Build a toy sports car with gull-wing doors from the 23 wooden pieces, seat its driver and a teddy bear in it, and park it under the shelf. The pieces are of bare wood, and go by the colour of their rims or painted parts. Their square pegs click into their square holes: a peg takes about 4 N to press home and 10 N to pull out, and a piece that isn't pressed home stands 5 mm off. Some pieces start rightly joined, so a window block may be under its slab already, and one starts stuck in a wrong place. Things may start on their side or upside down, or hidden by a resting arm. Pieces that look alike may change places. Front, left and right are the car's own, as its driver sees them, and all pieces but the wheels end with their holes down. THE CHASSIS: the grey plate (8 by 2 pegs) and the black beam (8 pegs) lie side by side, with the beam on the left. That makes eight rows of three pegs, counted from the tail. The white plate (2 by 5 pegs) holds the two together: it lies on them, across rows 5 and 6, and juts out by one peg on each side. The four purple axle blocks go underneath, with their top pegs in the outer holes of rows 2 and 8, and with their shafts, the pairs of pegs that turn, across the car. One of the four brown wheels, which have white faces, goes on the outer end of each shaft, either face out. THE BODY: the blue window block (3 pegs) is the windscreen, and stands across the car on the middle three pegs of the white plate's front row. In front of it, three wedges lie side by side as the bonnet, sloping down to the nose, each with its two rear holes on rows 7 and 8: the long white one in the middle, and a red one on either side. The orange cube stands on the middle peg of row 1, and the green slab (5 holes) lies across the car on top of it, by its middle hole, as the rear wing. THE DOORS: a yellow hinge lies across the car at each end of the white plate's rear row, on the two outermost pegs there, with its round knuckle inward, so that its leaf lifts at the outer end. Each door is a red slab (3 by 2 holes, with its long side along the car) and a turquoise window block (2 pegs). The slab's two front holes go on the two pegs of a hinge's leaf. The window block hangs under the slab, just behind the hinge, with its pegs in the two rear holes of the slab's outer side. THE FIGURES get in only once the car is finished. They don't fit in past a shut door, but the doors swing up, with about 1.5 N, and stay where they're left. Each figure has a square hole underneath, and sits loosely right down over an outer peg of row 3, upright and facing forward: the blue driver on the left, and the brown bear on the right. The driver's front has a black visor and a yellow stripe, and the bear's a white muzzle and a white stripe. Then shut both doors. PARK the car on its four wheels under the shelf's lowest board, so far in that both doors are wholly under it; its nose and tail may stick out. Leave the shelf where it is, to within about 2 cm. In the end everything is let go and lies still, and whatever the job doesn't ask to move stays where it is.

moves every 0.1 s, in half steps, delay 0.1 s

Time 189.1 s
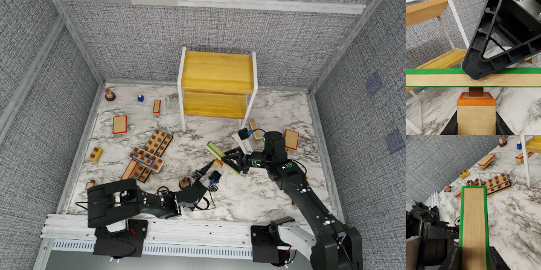C562 R524696331410536524540549577031 L520706329557503582577533445031

R493568438455492490490 L523334485513506439490
R493568440457490488490 L521332487513510441490
R493568442459486486490 L521330489513512441490
R493566444457484488490 L521328489517516441490
R493564446457482490490 L521328487519520439490
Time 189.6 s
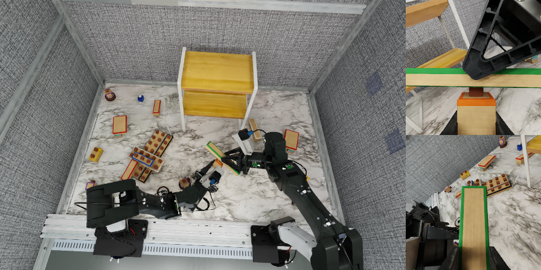C562 R523696330410536524540548578031 L519706328557504582577533445031

R493562446456484494490 L521330487521520437490
R495558450460488496490 L519338485519516437490
R497558450460494496490 L517340483517512437490
R499560446460496494490 L519342483517510437490
R499562446458496492490 L519344483517510441490
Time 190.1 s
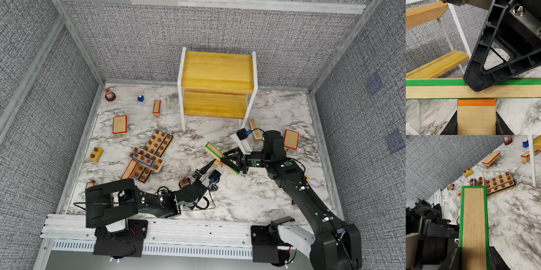C562 R523697330409536520537549579031 L520704329559502581576532444031

R499562446455496490490 L517344485517508441490
R498542460468496494490 L516382491512504457490
R497522474478498497490 L514420495508502471490
R497502486488498499490 L508456498505498486490
R498482496500500502490 L502492500500496500490
R498484494 L504490500
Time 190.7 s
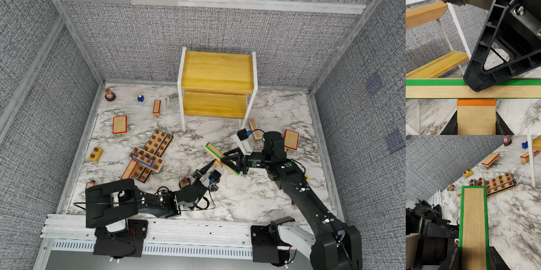C562 R523697330409535521537549579031 L520704328559502581576532443031

R498484494 L504490498
R498484494 L504490498
R498484494 L504490498
R498484494 L504490498
R498484494 L504490498
R498486494 L504490500
R496486496 L504490500
R496488498 L502492502
R496488498 L502492502
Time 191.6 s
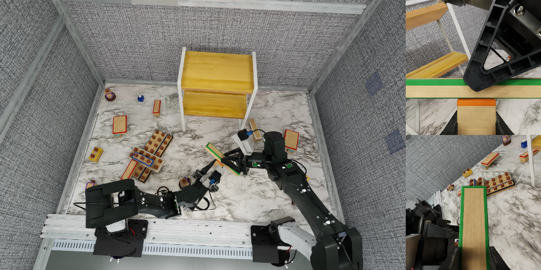C562 R523696329409536521538550578031 L521704328559502581576531443031

R496488498 L502492502
R496490498 L502494502
R496490498 L502494502
R496490498 L502494502
R496490498 L502494502
R496490498 L502494502
R496490498 L502494502
R496492496 L502496502
R496494496
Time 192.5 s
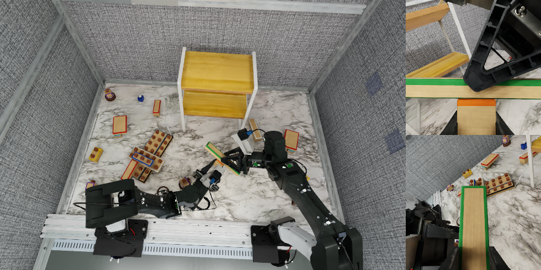C562 R523695329409536522538549579031 L521703328558501581577531444031

R496494496
R496494496
R502510498498500498490 L506470496503504490490
R506526502498502492490 L510444491505506478490
R506536496493502490490 L511426489506508472490
R505546490487500491490 L513406489508510464490
R505556484481500489490 L513390487512510457490
R507566476475500487490 L513370485513512449490
R506578470469500486490 L511352483515512443490
R506586464465498484490 L511334481516514435490
R506584466467498484490 L511334481516514435490
R506584466467498484490 L511336481516514435490
R506584464467500484490 L511336481515512437490
R506586464467502484490 L513338481515510437490
R506586464465502486490 L511340481516510435490
R506588466463504486490 L511344483516508435490
R506588470461500486490 L509342483518512435490
R506586472461498486490 L509340485520516433490
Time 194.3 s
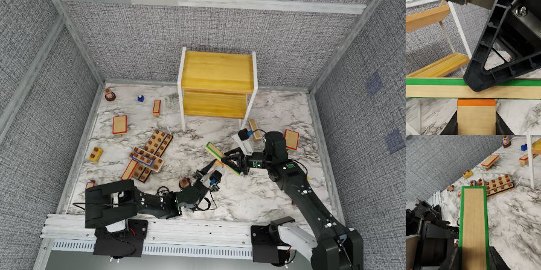C562 R523695329409535522538548579031 L521703328558501582578531445031

R506586472465494484490 L509336485518520435490
R506582472469492482490 L509334485519522437490
R508586467469496482490 L513338481515522439490
R508588464469500482490 L515340477513520439490
R510594461465502484490 L515344475513516439490
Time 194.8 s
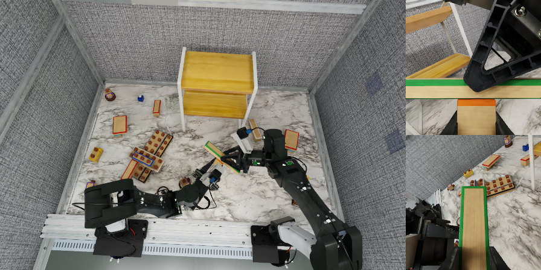C562 R523694330409536521537547580031 L520702329557501582578531445031

R510596461463504484490 L515348477515512437490
R510598463463504484490 L513348479515514437490
R508596465463502484490 L513346481516514435490
R507574482475502487490 L511384487511512451490
R508554494487504491490 L512424491506508466490
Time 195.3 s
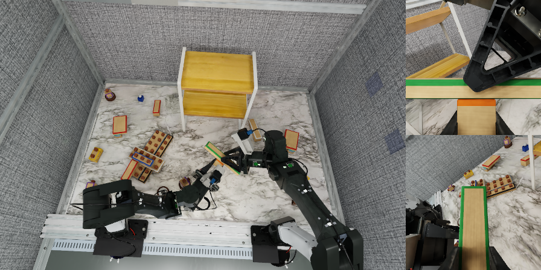C562 R523694329409535521537548580031 L520702328558501582577532445031

R504530502494502494490 L508464498503504482490
R502510508502502500490 L502504502500500500490
R502510506 L504502500
R502510506 L504502500
R502512506 L506502500
R502512506 L506502500
R502512506 L506502498
R502512506 L506502498
R502512506 L506502500
R502512506 L506502500
R502512506 L506502498
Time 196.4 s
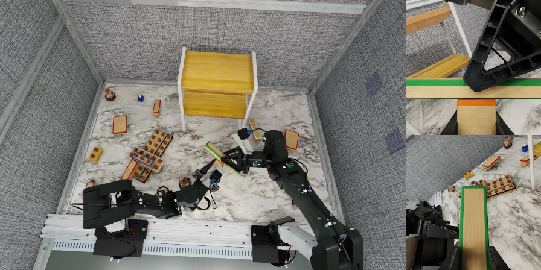C562 R523694329409535521537548580031 L520702328557501582577532445031

R502512504 L506502498
R502510504 L506500498
R502510504 L506500498500504496490
R502508504 L506498498500504496490
R502508504 L508498498500504496490
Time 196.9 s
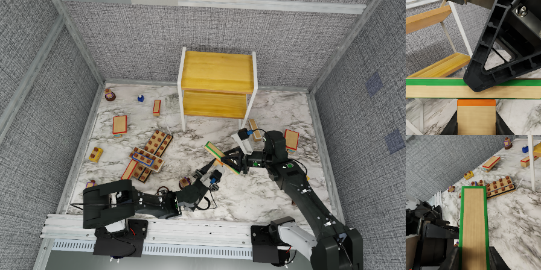C562 R523694329409534521537547580031 L520702328557501582578532446031

R502508504 L508498498500504496490
R504508504 L508498498500504496490
R504508504 L508498498500506496490
R502508504 L508498498500506496490
R502508502 L506498498500504496490
R502508502 L508498496500504496490
R504508504 L506498496500504496490
R504508504 L506498498
R504508502 L506498498
R502508502 L506498498
R502508502 L506498498
R502508502 L506498498500504496515
R504508502 L506498498500504496515
R504506502 L506498498500504496514
R502504502 L504500498
L504502498
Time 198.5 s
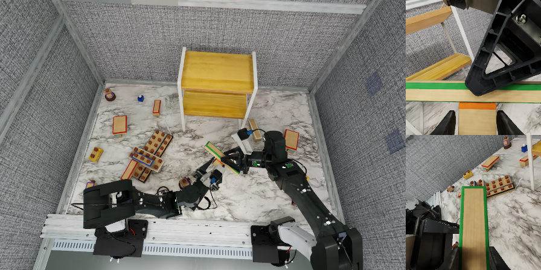C562 R523695330409535522537547580031 L520701328557501582578532446045

L504502498
L504502496
L504504496
R506504508502504496490 L497500486
R511508515504506494490 L489496479500500502500
R524526537507514484490 L474488457498500504500
R535544556511522475490 L455480442498498506500
R558568577514532461490 L448500507489488523500
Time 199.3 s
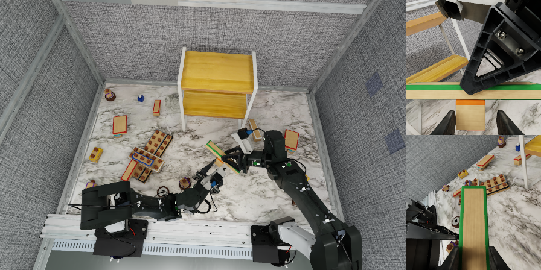C562 R524698333411538526543545578031 L520700324559500581577532444045

R575584588519536451490 L452532583482480541500
R593594589521538441490 L442566639469474556500
R603600584520536435490 L434582646457478558500
R602598570517530437490 L414588619445484553500
R599596559513526439490 L399586600438486545500
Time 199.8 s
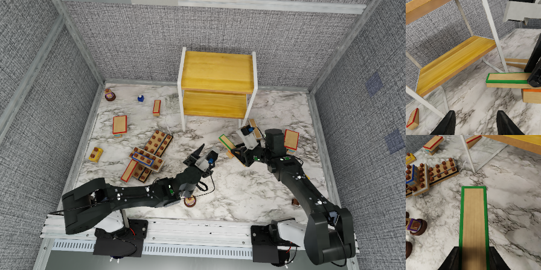C562 R539715348435560547570523568031 L509700344541521589579541454045

R572582538512516455490 L376582575430482538500
R545572524510510471490 L359576556426478530500
R523546515509504483490 L343566523419474519500
R511526515510500491490 L334558499416470511500
R505502518510500495490 L330546463412466501500
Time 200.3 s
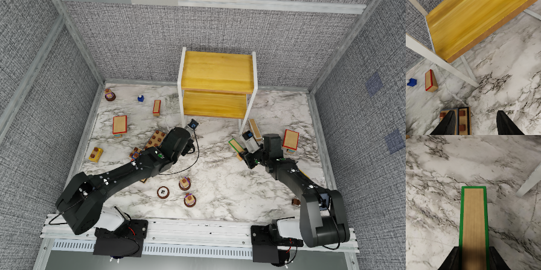C562 R549732352454572552579506561031 L483710364517560578581537454045

R503496514510498497490 L332534439412462495500
R502496508506498498490 L349522410413462487500
R504500504 L366512393417460483500
R504500502 L402506387429466482500
L428502392439472481500
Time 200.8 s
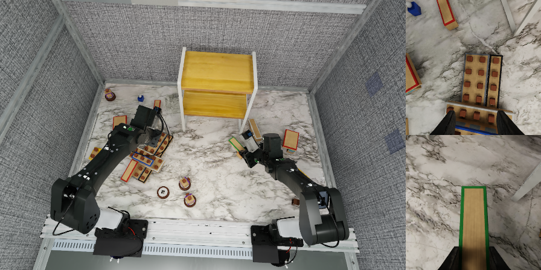C562 R549732354455570555579503561031 L451711361502588547594515468045

L459502408455482484500
L476498427467486488500
L489498449479492491500
L496496462488496493500
L496496472492496494500
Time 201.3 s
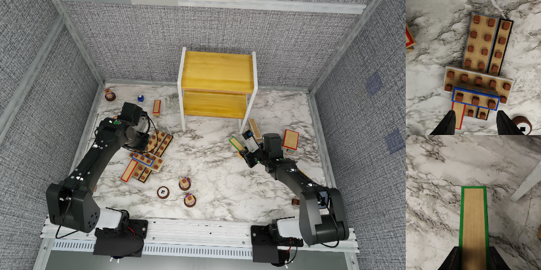C562 R550732354455570555579502562031 L443711350504596527597503476045

L497494478494496496500
L497494480494496496500
L497494480496496496500
L497496482496496496500
L497496480496496496500
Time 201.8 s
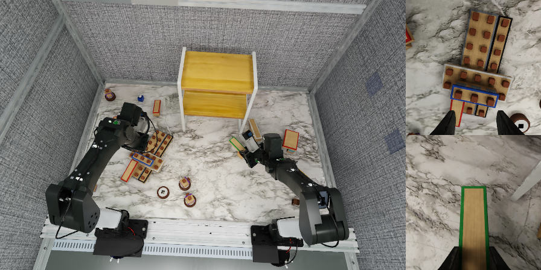C562 R550732354455570555579502562031 L443711350505596526597502477045

L497496480496498496500
L497496480496498496500
L497496480496498496500
L497496480496498496500
L497496482496498496500
L495498484
L497502488
L497504490
L499504490
